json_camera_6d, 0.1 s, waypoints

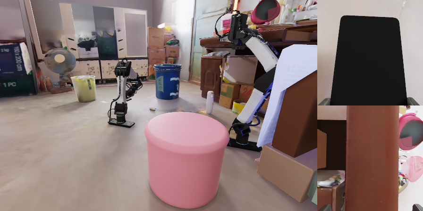R 504 -406 951, 63 -25 74, -1 -95 -31, 82. L -317 -64 1473, -65 63 42, 33 -26 91, 74. Camera 512, 0 -95 -32
{"right": {"position": [0.504, -0.406, 0.951], "rotation": [-0.777, -0.186, 0.602, -0.011, -0.951, -0.308], "gripper": 0.082}, "left": {"position": [-0.317, -0.064, 1.473], "rotation": [-0.684, -0.729, 0.038, 0.328, -0.261, 0.908], "gripper": 0.074}}

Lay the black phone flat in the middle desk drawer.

{"right": {"position": [0.474, -0.406, 0.951], "rotation": [-0.850, -0.180, 0.496, 0.019, -0.950, -0.311], "gripper": 0.082}, "left": {"position": [-0.237, -0.131, 1.482], "rotation": [-0.683, -0.694, 0.226, 0.611, -0.374, 0.698], "gripper": 0.033}}
